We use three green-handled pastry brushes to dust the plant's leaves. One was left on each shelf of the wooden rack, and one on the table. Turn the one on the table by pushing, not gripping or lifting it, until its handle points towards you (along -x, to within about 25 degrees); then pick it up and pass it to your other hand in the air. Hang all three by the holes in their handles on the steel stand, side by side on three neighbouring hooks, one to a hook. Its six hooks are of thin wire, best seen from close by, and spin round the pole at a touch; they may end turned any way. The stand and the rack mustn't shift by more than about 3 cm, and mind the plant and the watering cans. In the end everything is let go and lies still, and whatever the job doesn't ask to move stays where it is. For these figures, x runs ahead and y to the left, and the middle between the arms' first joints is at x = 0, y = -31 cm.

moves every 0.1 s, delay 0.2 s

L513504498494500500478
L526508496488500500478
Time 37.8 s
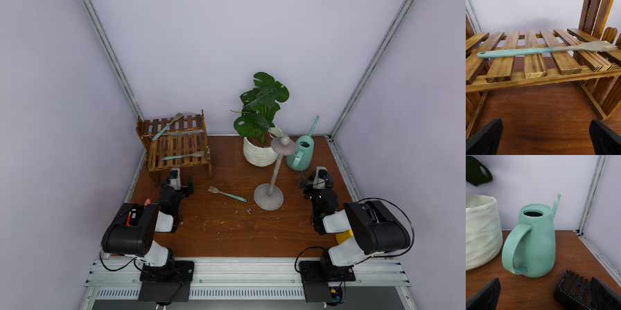C551 R591682374512506599599494488090 L438692375500522598600502500091

L537510494483500500461
L538509495481498500472
L523512495482495500485
L521518493480494501477
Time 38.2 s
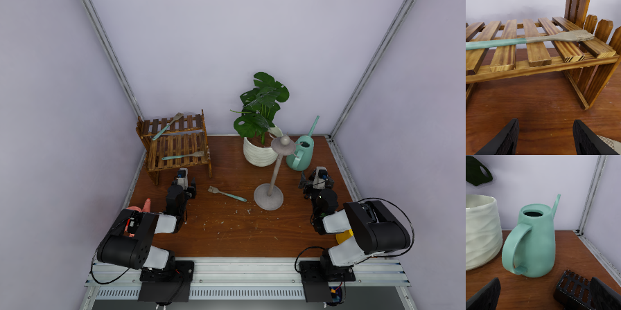C551 R591682374512506599599494488090 L448693373504531595600503495050

L523520492478493501477
L521513494483494500488
L525513495482495500488
L525519493479495501488
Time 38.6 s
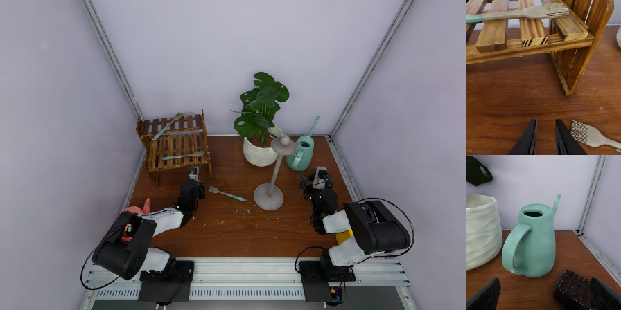C551 R591682374512506599599494488090 L459697372503548588600502495020

L520516494482495501494
L526514494481496501494
L527515493480495501494
L523513495483496501500
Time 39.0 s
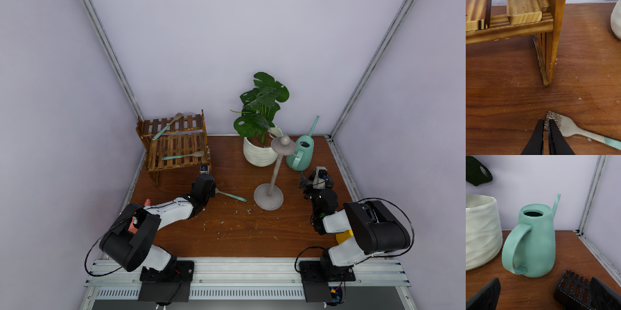C551 R591682374512506599599494488090 L469700371503562578600501495003

L526513494482497501500
L526515493479496501500
L525512495482497501500
L530512493481498500500
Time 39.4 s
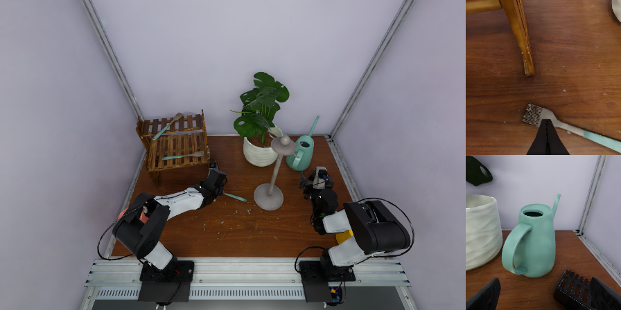C551 R591682374512506599599494488090 L478703371501574567600501497000

L530514490479498501500
L526513491481499501500
L526512490482499500500
L521512487482499501500
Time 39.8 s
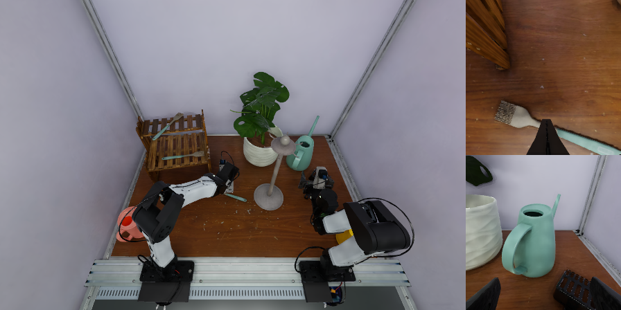C551 R591682374512506599599494488090 L489706372501584554600501497000

L522511490483499501500
L519510490485499501500
L514509488486499501500
L511507489488499501500
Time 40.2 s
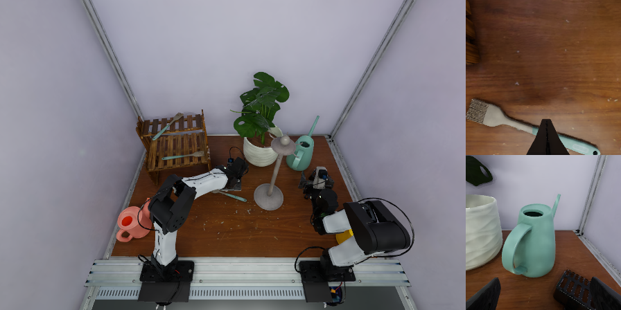C551 R591682374512506599599494488090 L498708372502591542600500497000

L510506491490499501500
L509505491491499501500
L509505492491499501500
L509505492492499501500
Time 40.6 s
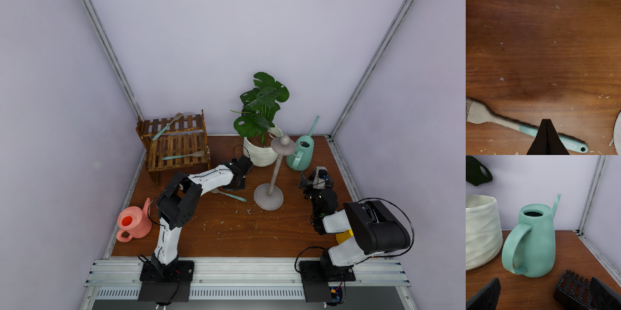C551 R591682374512506599599494488090 L502710371502594534600499497000

L509505493492500501500
L506504492493500502500
L503503493494500502500
L501502493496499502500
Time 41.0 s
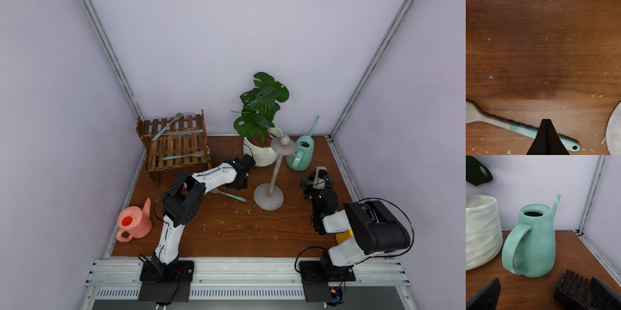C551 R591682374512506599599494488090 L504711371502596529600499498000

L500502494497499501500
L500502495497499501500
L501502495497500501500
L501502496
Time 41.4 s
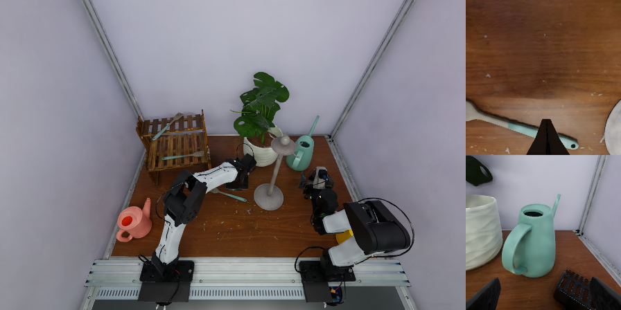C551 R591682374512506599599494488090 L505711371502596527600499498000

L501502497
L500501498
hold
hold
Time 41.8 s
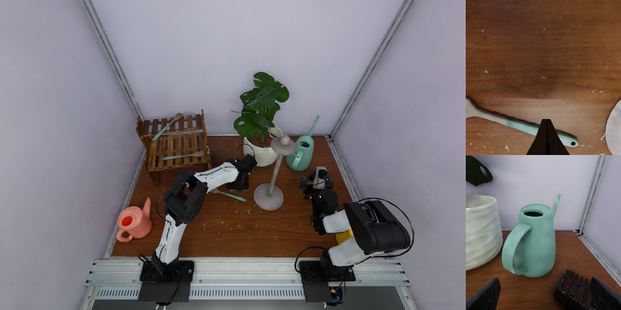C551 R591682374512506599599494488090 L505711369501597525600500498000

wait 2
L502508498
L503518495
L503520495
L501521495
L499516497
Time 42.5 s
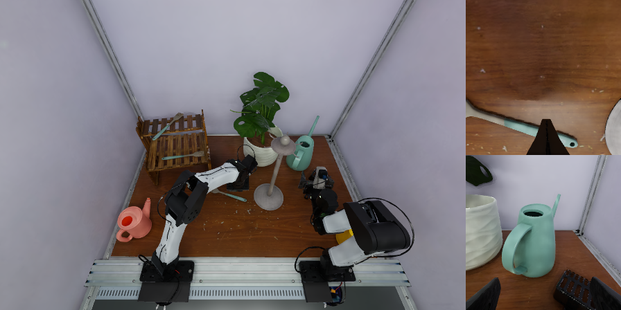C551 R591682374512506599599494488090 L506713369501597525600500498000

L499512498
L498510492
L497509486
L492506475
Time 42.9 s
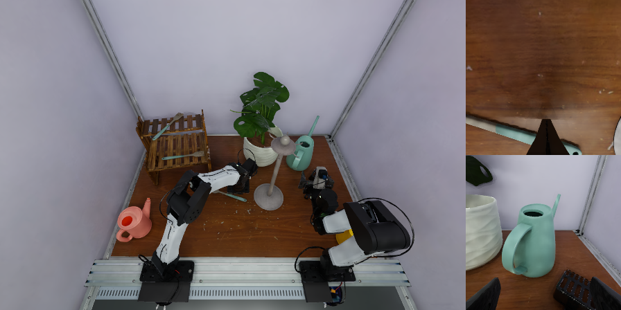C551 R591682374512506599599494488090 L506717368501597524600500498000

L489501468
L482501458
L477501454
L471501456
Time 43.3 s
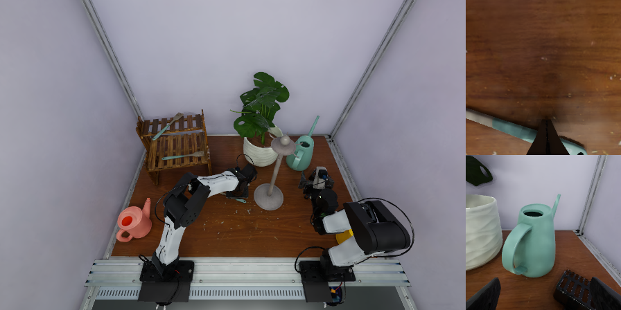C551 R591682374512506599599494488090 L504719362502596526600499497000

L467500460
L462500464
L460500468
L457500473
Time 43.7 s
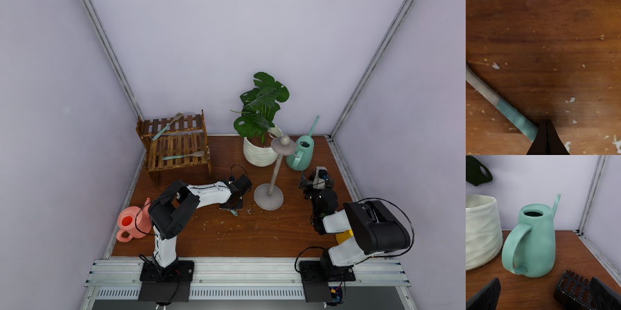C551 R591682374512506599599494488090 L497719349502597525600499497000

L455500478
L456500486
L457500490
L465495494
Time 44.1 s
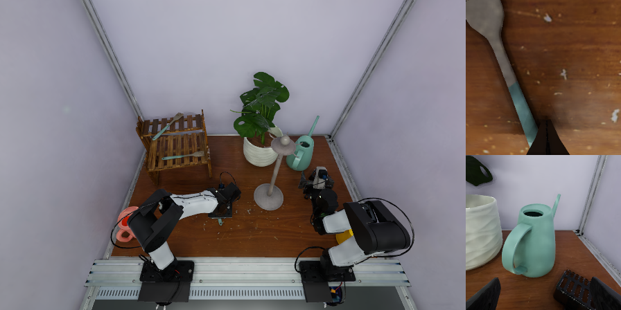C551 R591682374512506599599494488090 L484719340501597524600500498000

L472490496
L482480503501504500514
L487473508501504500512
L490477511500504501535
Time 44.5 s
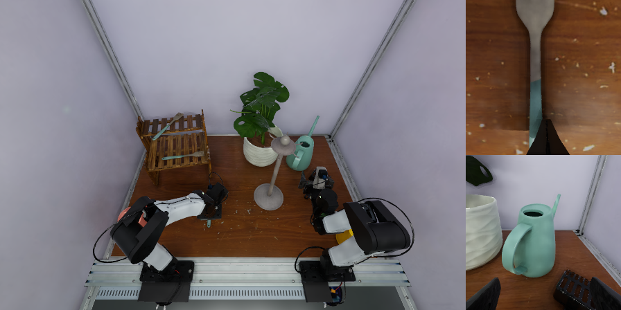C551 R591682374512506599599494488090 L474717339501597524600499500001

L493481514501504500526
L493488511501504500514
L492493507500504501500
L494494507500504500500
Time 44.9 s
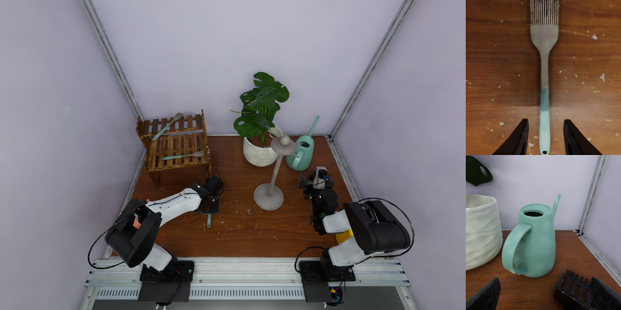C551 R591682374512506599599494488090 L472711343501597525600499498038

L495494509501503500500
L496494510
L496495509500503500500
L496496506
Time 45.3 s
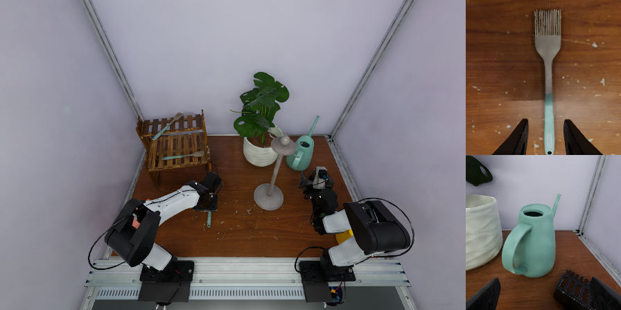C551 R591682374512506599599494488090 L471710345502597525600499496038

L496498503
L497499501
L497499501
L497499501
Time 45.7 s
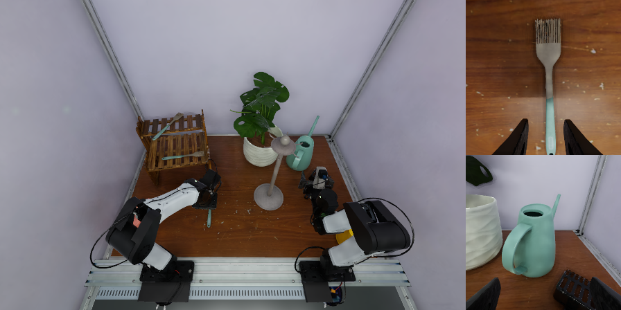C551 R591682374512506599599494488090 L470709347502597524600499495038

L497499501
L498499501
hold
hold
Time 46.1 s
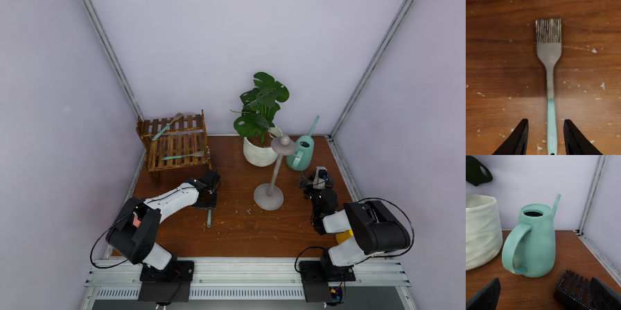C551 R591682374512506599599494488090 L470709347502597524600499494038

hold
L502506506501498500500
L503513511501496500500
L504517514501495500500
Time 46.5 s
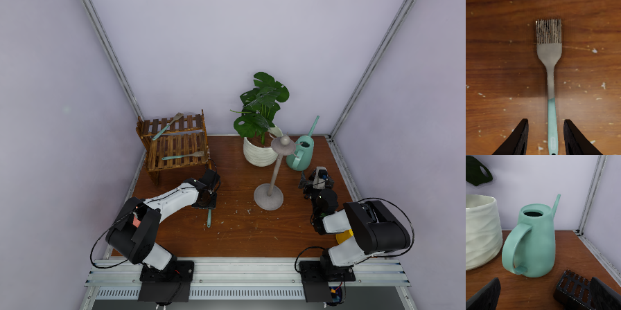C551 R591682374512506599599494488090 L470709347502597524600500494038

L504514514501495500500
L505510514503495499500
L505507515504495499500
L504507514504495499500
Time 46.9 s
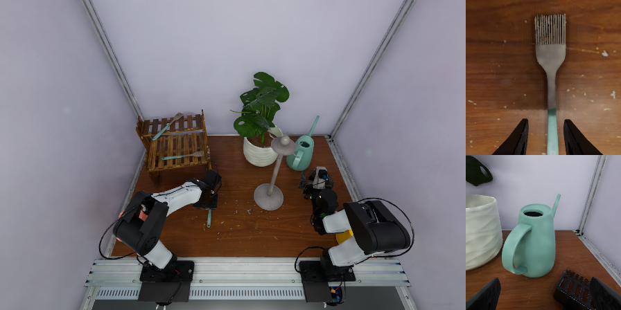C551 R591682374512506599599494488090 L470714348500598522600501495038

L503507513503496499500
L503506512503496500500
L502507511503497500500
L502508510503497500500
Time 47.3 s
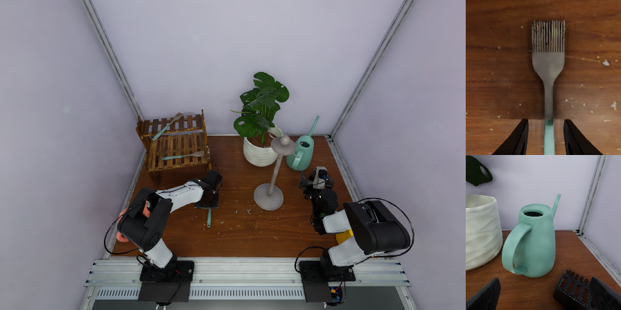C551 R591682374512506599599494488090 L471716350501597523600500497038

L502507510503497500500
L501506508502497500500
L500504506502497500500
L500502506502497500500
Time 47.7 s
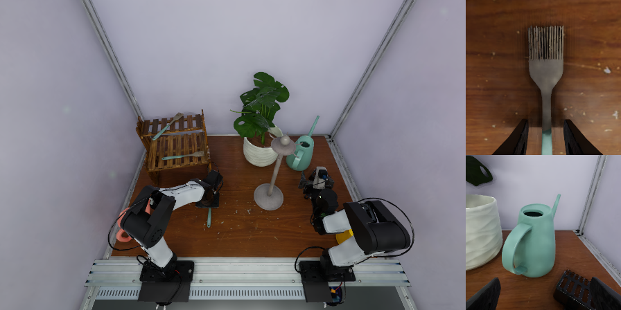C551 R591682374512506599599494488090 L472718352501597523600499497038

L500502505502498500500
L500502504
L499502504
L499502503
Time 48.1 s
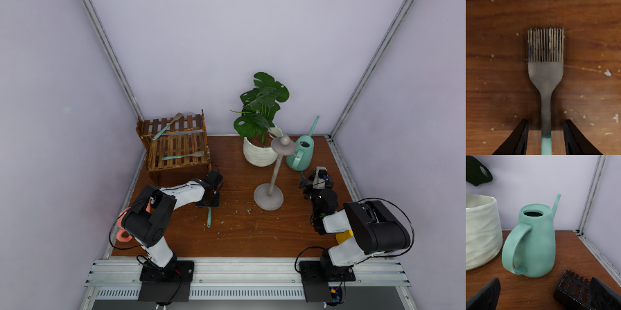C551 R591682374512506599599494488090 L472718352501597524600499498038

L498502502
L498501501
hold
hold
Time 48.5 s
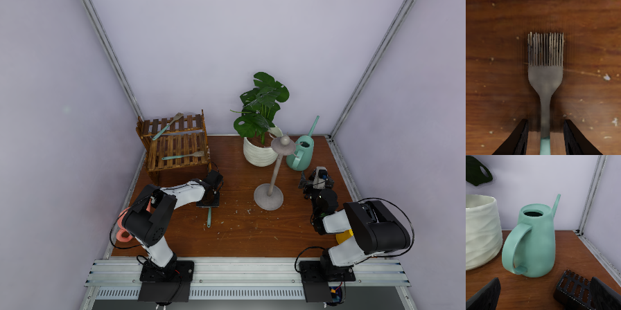C551 R591682374512506599599494488090 L472719353502597525600499499038

hold
hold
hold
L500501499499500501463
L500501499499500501463
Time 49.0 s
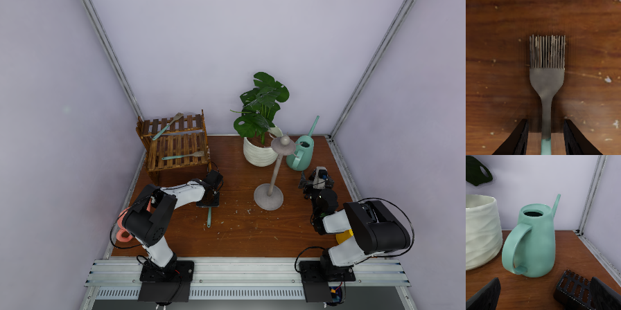C551 R591682374512506599599494488090 L472719353501597525600499499038

L501501499499500500484
L501501498499500500492
L500501498499500500492
L500501498499500500492
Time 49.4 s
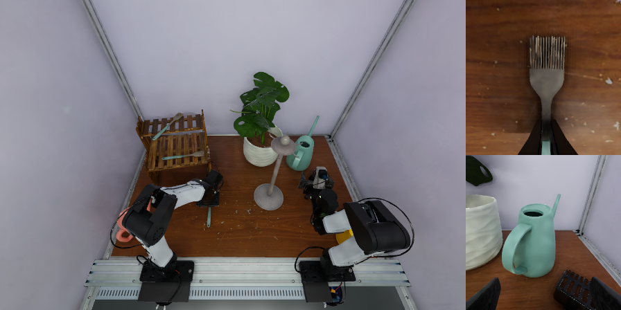C551 R591682374512506599599494488090 L472719354500597526600500500009

L501488498
L501475498
L507462496496499497492
L513451496495497493492
L513458495497497492492
R490488496502494499493 L518460488492495489492
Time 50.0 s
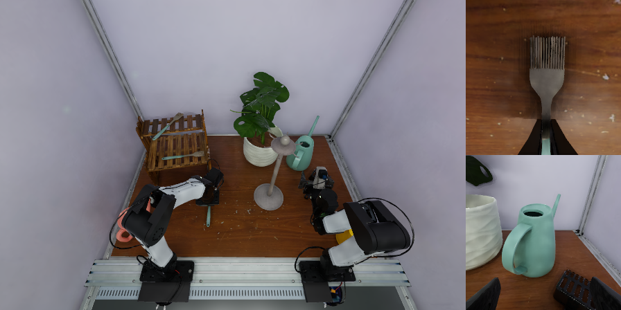C551 R591682374512506599599494488090 L472714353499598522600500501009

R480476493504489498493 L523462481487494487492
R468462488507483497487 L531456481484492484492
R460458485507478497491 L536454480482491482492
R455463484504475495486 L536458474479492481492
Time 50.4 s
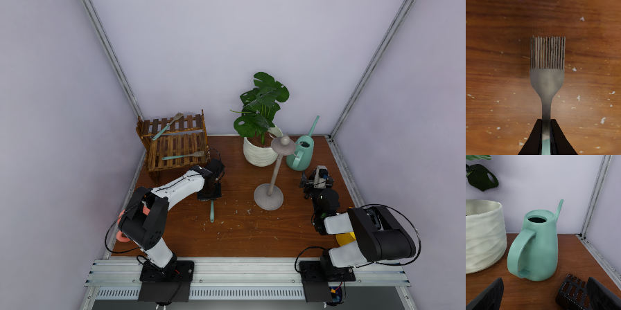C551 R589676373507501600600494493082 L477702353507598516599492508009

R454468484502474494490 L535462470477492482492
R453467485502474494486 L535462469477492482492
R452466485502474494490 L536459470477491481492
R453467481502474494488 L537457472477491480492
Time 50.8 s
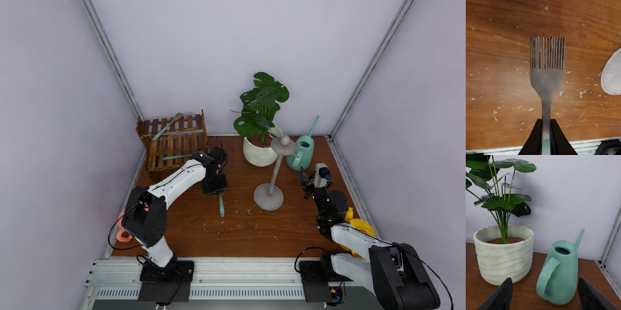C551 R577660368485489598598490514064 L487689351523597503595477519009

R455469477503473494493 L537456472477491480492
R458473469504473494493 L538455472477491480492
R460474463505474494500 L538454472477491480492
R464479459505475494500 L536456473479492481492
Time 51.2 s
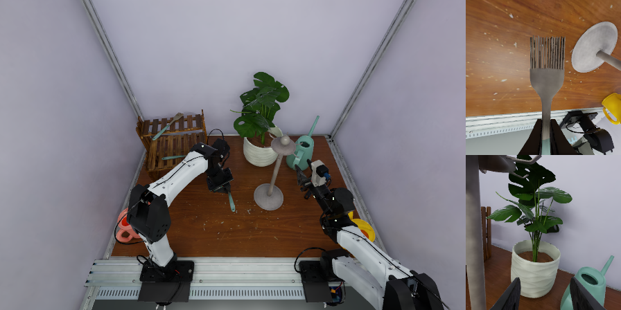C551 R564646362460484590591483538050 L497678347539591489588466534009

R468480459505477495500 L533459475480493482492
R474486464503481495500 L529463478482494484492
R475488463503482496500 L528463480483494485492
R477488462503482496500 L528462481484494485492
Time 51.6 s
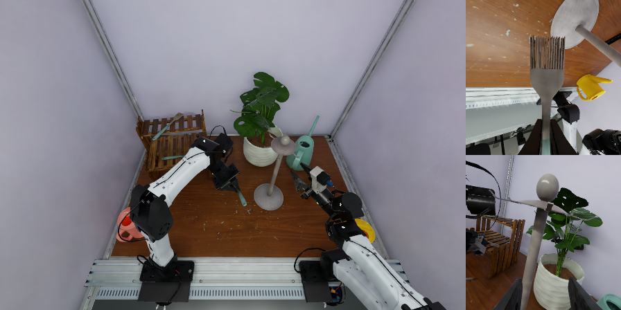C551 R554638350439479576579476556047 L506667342554581479578460547009

R479487462504483496500 L527462481485495484492
R480486461504483496500 L528461482485495484492
R479485460505483496500 L528460483485495483492
R480488462504484496500 L529457485487495482492
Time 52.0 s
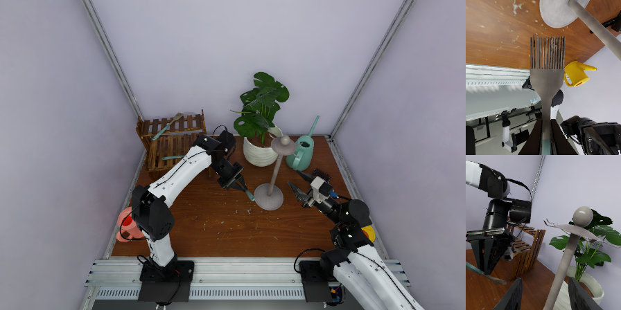C551 R548633337426476563567469567047 L513660339564572473570460559009

R483490466503486496500 L529456485487495482492
R487491472503488497500 L528455485488495482492
R490493478502491497500 L525454485490496482492
R492495483501493498500 L520456486493497483492
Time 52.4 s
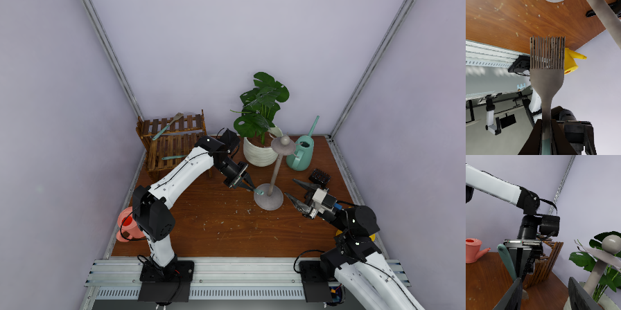C551 R541629325416475548554463576047 L520654337572562469562463569009

R495496489501496498500 L515459486494498485492
R498496494 L512464486495499486492
R500497497 L510468486496500488492
R500496497 L509471485496501488492
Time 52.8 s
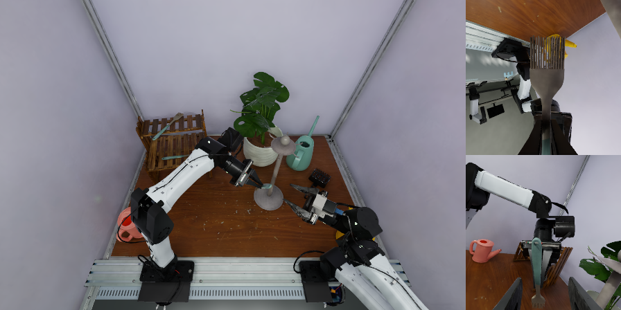C551 R539628321412476541548461579047 L525647336579552469554463576009

R500495497 L508471486497501488492
R500495497 L507471485498502488492
R500495497 L507470486498502489492
R500498498 L505470486499502489492
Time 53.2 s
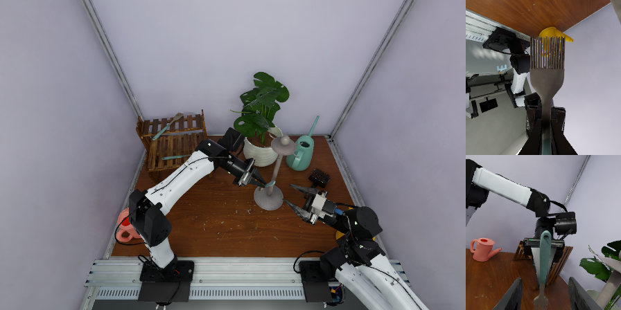C551 R539628321412477541547460579047 L528645335582548469550466580009

L503473486500503490492
L501476486501504491492
L500477487502504492492
L500478487502504492492
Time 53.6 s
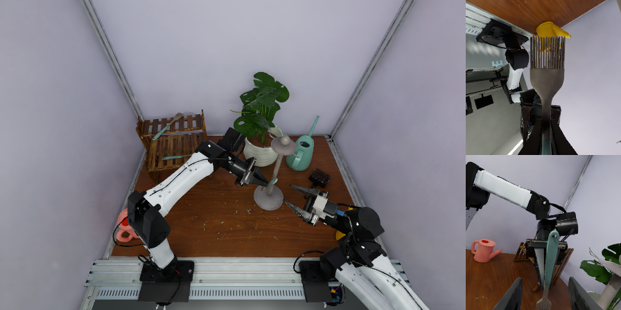C551 R539627320412477540547460579047 L529643335584545470547467582009

L500478486502504492492
L500481488502504493492
L500488492502503495492
L500496497
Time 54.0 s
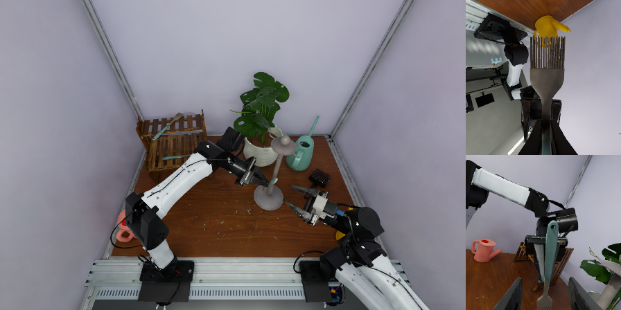C551 R539627320412477541547460579047 L529639333585542469547464581009

hold
L500503501
L500502501
L500502501
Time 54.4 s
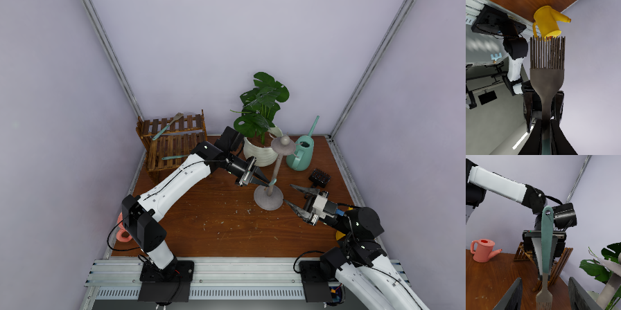C551 R539627320412477541547460579047 L529637331586539467547462579009

L500502501
L500502501
L500502501
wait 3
R490498506499500501494
R481497511498500501494
R478497515
R482494518499503501500
R488489515502504502500
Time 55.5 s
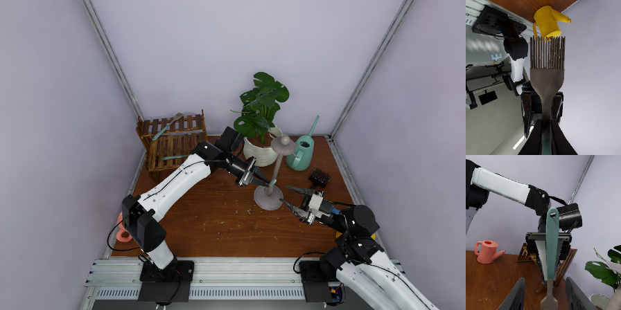C551 R535628321410478539544462581041 L529637331586539467547461579009

R491485510504503503500
R493485507504503503500
R494487506503502503500
R494488505503502503500
